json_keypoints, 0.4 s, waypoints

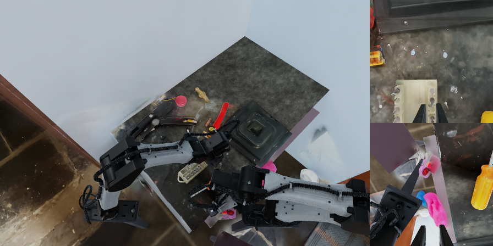R 39 -160 117, 0 -1 -100, 85 53 0, 15. L 229 -101 60, 31 -35 -88, -74 -68 1, 11. Camera -107 -3 936, 49 3 -87, 3 -100 -2
{"right": {"points": [39.5, -158.9, 236.7, 24.4, -168.9, 116.8, 54.4, -150.4, 116.7]}, "left": {"points": [191.8, -58.7, 165.8, 217.7, -111.5, 60.1, 240.5, -90.5, 59.7]}}

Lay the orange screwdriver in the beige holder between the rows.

{"right": {"points": [115.5, -99.6, 182.5, 88.5, -116.7, 62.4, 143.2, -82.7, 62.6]}, "left": {"points": [274.1, 51.6, 210.2, 317.5, -5.3, 112.7, 336.2, 18.9, 111.7]}}
